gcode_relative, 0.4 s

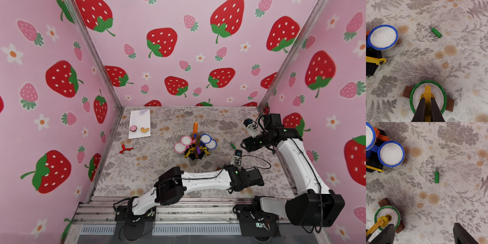R 289 -280 205, 40 21 -89, 44 -90 -2, 71. L 190 -190 130, 69 -20 -70, -28 -96 0, 8. Camera -118 62 886, 63 0 -78, -1 -100 -1

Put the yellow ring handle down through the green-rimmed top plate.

T1 G91 G1 X0.0 Y0.0 Z0.0 A0.0 B0.0 C0.0 S71.9
T2 G91 G1 X0.2 Y-0.2 Z-2.8 A0.0 B0.0 C0.0 S0.0
